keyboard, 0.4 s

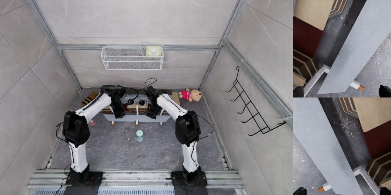R 60 771 522, 1 97 22, 41 -21 89, 89. L -194 766 524, 0 98 22, 40 20 -90, 89. Camera 888, 0 76 65, 100 0 0

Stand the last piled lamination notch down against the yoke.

L> r1 w1
